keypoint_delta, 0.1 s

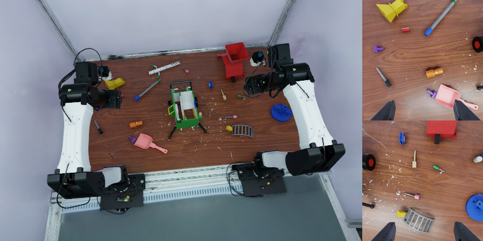R 280 679 504, -13 87 47, 97 1 25, 61. L -287 677 442, 3 88 48, 100 0 -5, 63. Camera 936, -2 89 46, 100 2 0

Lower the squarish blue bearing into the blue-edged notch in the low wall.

R476526536514504499501503489 L500500500496500500505500500
